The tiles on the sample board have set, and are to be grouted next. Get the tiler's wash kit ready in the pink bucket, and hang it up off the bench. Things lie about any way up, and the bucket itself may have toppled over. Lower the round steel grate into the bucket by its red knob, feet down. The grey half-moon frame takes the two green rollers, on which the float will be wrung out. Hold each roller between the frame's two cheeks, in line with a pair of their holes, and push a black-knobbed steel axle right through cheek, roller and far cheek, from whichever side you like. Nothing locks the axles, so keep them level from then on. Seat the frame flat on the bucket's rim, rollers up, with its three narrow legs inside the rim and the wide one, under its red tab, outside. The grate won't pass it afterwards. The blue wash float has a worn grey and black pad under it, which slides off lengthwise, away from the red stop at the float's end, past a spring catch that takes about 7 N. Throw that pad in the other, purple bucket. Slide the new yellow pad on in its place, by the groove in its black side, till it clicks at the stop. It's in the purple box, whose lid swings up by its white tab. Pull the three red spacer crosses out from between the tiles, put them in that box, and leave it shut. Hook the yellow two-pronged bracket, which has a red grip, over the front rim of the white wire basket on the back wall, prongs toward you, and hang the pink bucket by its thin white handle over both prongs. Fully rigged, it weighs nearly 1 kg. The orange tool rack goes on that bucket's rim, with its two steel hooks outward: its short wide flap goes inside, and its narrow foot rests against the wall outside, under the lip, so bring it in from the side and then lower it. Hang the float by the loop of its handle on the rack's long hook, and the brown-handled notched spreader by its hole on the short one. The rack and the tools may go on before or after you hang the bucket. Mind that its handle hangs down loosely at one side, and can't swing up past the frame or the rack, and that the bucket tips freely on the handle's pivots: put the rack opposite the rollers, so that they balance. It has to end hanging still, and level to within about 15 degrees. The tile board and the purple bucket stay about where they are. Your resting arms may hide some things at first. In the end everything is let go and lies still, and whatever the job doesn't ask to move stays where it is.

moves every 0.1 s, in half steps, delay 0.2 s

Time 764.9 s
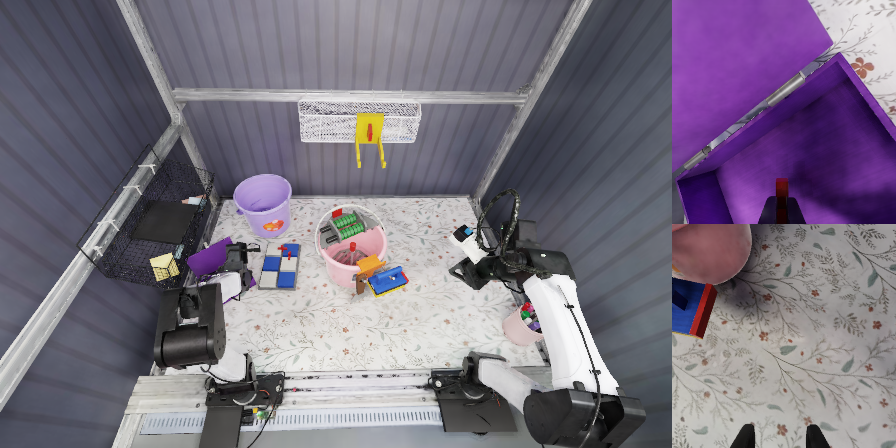C550 R582666350464582546581503559028 L410710365451576543586549512006

hold
L498500499502500501514
L500502497500500500513
L500502497500500500511
hold
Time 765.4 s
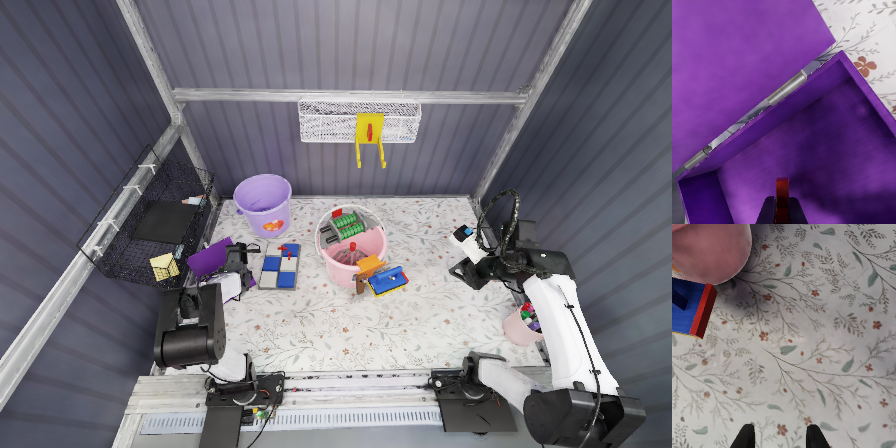C550 R582666350464582545581503559028 L410711365450575543586550512018

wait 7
L499486504
L498476506504500501500
L498460506
L499444504
L507430508503502500500
L513426510
